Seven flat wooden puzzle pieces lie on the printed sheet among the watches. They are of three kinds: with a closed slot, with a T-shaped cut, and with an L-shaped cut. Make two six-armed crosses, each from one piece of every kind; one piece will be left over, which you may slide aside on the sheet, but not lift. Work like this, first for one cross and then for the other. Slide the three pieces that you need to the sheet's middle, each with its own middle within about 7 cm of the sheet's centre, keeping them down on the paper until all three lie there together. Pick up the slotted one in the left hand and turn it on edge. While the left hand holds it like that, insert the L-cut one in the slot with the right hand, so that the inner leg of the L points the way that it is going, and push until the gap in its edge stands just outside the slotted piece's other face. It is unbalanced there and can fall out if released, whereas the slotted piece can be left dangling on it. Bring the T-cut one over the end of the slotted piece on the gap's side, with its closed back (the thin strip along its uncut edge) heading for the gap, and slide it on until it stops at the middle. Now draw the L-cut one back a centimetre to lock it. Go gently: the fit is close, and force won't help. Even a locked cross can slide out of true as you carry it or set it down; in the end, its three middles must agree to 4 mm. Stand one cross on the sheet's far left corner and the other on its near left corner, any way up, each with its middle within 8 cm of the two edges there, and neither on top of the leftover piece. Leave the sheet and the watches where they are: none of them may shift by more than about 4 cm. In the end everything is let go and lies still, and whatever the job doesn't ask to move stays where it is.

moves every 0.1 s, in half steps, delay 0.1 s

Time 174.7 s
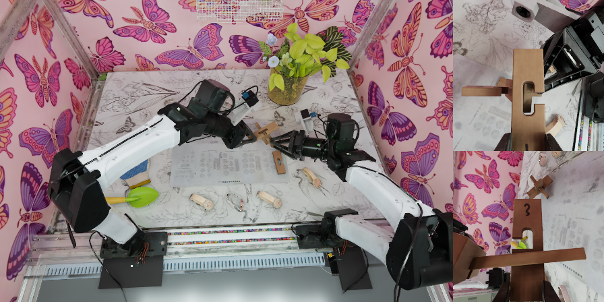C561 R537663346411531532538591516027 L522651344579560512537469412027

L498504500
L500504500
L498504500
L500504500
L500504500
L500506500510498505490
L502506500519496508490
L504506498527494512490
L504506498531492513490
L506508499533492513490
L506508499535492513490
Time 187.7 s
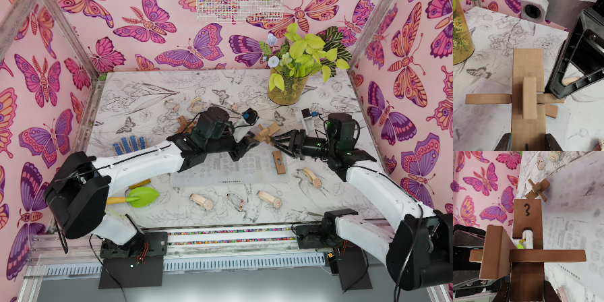C561 R537663347412532534539591516027 L525660347582546535542495409027

L498504500
L498504500
L498504500
L498504498
L498504498
L498504498
L498504498
L498504498
L498504498
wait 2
L498504498
hold
L498502498498500502490
L498502498496500504490
L496502498496500504490
L496502498
hold
R505506506
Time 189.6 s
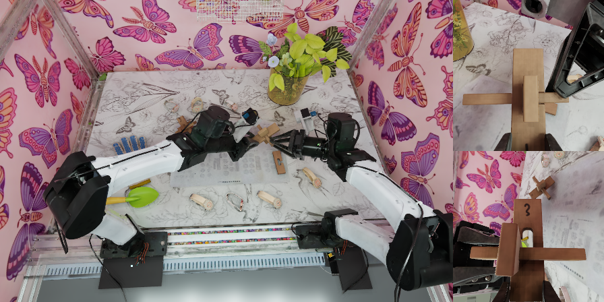C561 R536662346410531532537591518027 L525661347581548534542494409027

R504506504
R505506506
R505506506
R504506504
R504506504
R504506504
R504506504
R504506504
R504506504
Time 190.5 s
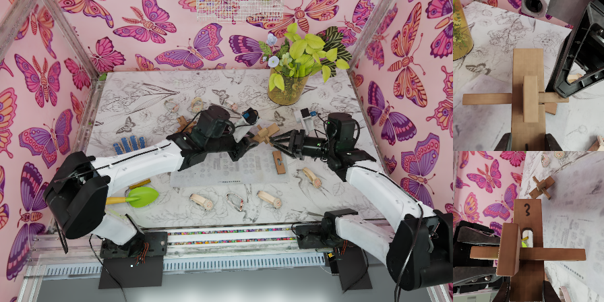C561 R536662346410531532537591518027 L525661347581548534542494409027

R502506504
R502504502
R502504502
R502504502
R502504500
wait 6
L504504502504500498490
L508510501506498495490
L510516501507498493490
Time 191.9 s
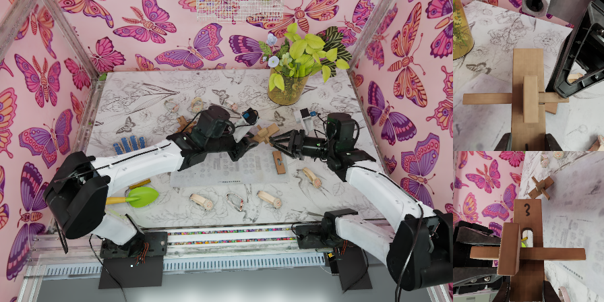C561 R536662346411531532538591518027 L524661347581548534542494410027

L512520501509496493490
L514522501509496493490
L516524501509496491490
L516524501507498493490
R498496498 L514520499504498496490
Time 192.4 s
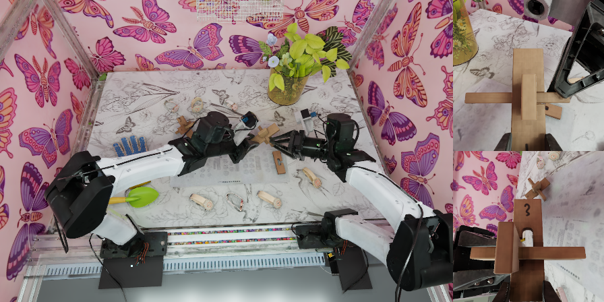C561 R537664347412533534540590516027 L525663347582543538544498410027

R498492498 L512516497
R496492496500496504490 L510514495
R496492496500496504490 L510514495
R496492496500496504490 L510512495
R496492496 L508512495
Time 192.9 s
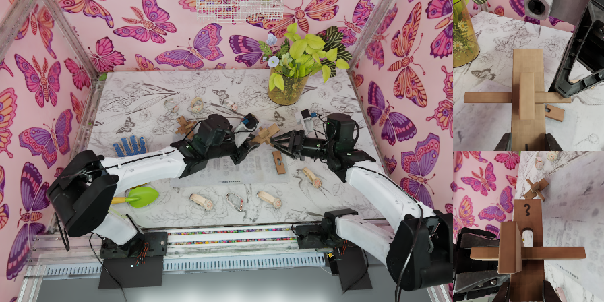C561 R537664347412533534540590516027 L526663348581542540544499410027

R498494498 L506506497
R498496500 L504502498
R498496502 L504498498
R498496502 L504498498
R498496500 L502498498
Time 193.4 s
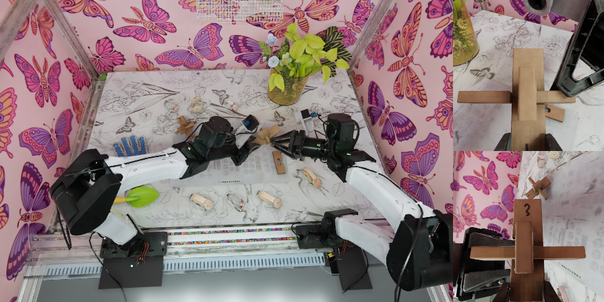C561 R537663347411532533539591516027 L526665348581542540545498411027

L502498498
R498496500 L502498498
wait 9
R500498498 L500494500495502508490
R502498496 L498490502490502521490
R502498496 L498490502490502521490
R503498492 L496496500493502515490
R505504488 L496502498497502508490
R505504486
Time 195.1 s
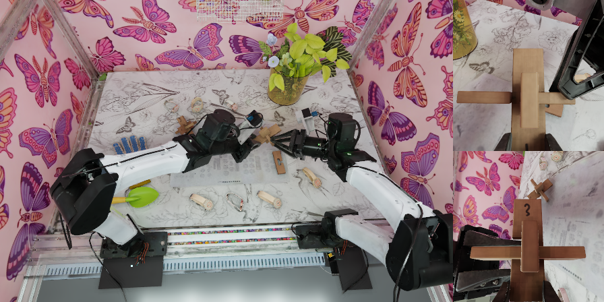C561 R537663347411531534538591517027 L527663348578549538545497411027

R506504481
R504504482 L496502500
R503506484 L496504500
R501508486 L494506501
R501508486 L494508501
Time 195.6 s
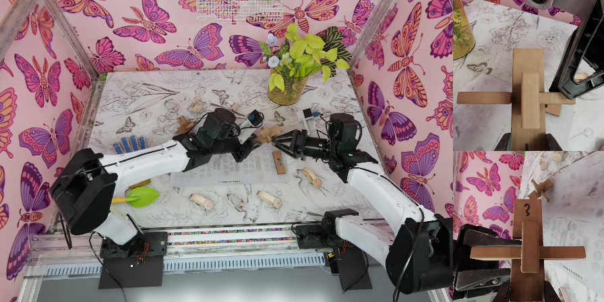C561 R537662346411531534538591517027 L527663347579550536544497410027

R501508486 L496508500
R503508486 L496506500
R501508488 L496506502
R501506490 L494506505
R499506494 L495504507
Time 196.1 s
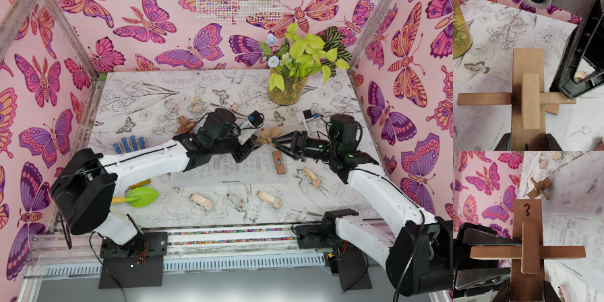C561 R538662345411531534538591516027 L527663347579551535542496409027

R500504496 L495504508
R500504496 L495502508
R500504496 L495502508
L498504504
L502504500502496500490
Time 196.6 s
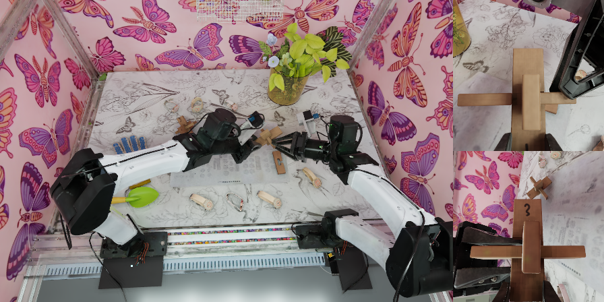C561 R538663345411532534539591517027 L527663346579551534542496409027

L504504496504494500490
L507506491504494498490
L505504493504496498490
L506502495
R500496502 L504498496
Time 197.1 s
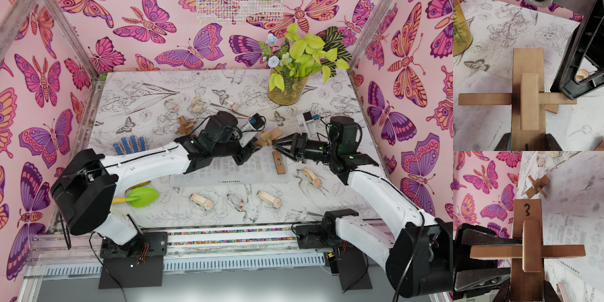C561 R538664344411532533539591516027 L527664346578551536544498410027

R500496502 L504498496
R498496502 L504498496
R498496502 L504498496
R500496502 L504498496
R498496502 L504498496
R498496502 L504498496
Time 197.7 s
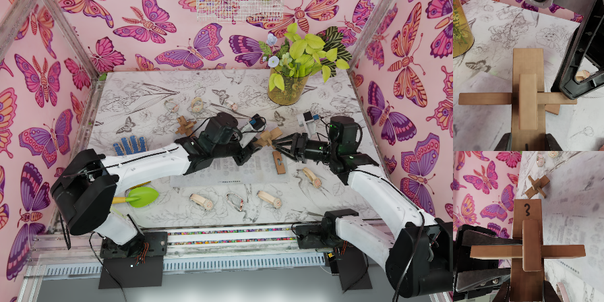C561 R538664345411532534539591516027 L528665346578550538544499410027

R498496502 L502498496
R498496502 L502498496
R498496502 L502498496
R498496502 L502496496
R498496502 L502498496
R498496502 L502498496
R498496502 L502498496
R498496502 L502498496
R498496502 L502498496
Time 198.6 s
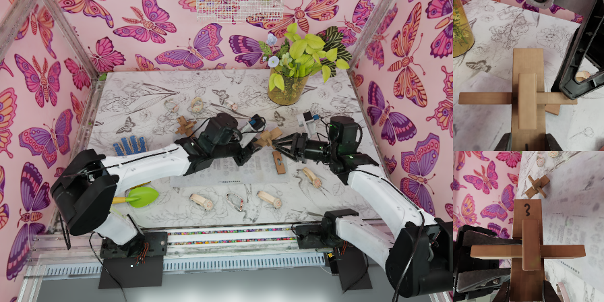C561 R538664345411532533539591515027 L528665346578550538545498411027

R500496502 L502498498
R500496502 L502498498
R500496502 L502498498
L504498496
L504498496
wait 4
R502498498 L500498502502502498490
R504498496 L500496502504502496490
R503498494
R505500490
R507500487
R509500485
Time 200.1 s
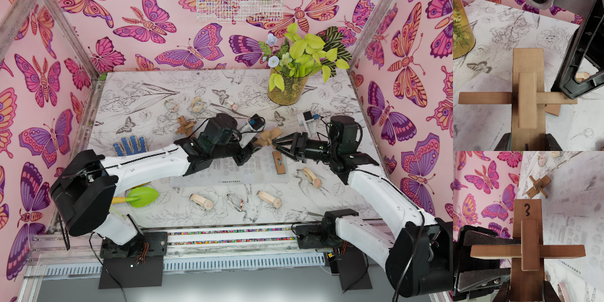C561 R538663345411532533538591516027 L528664346578549538545498411027

R507502487
R505504488
R503506490 L496502502
R503506490 L496502502
R503506490 L498502502
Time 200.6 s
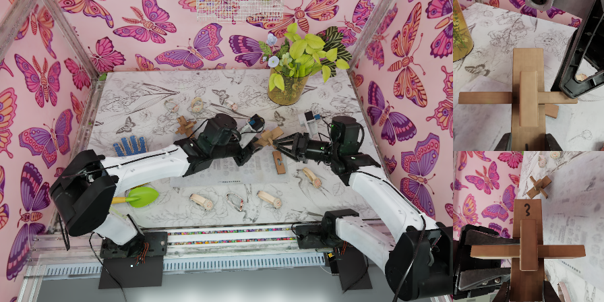C561 R539662344411532534539591516027 L528664345580548538544498410027

R503506490 L498502502
R503506492 L496502502
R501508492 L496504502
R501508494 L496506502
R501508494 L496506502
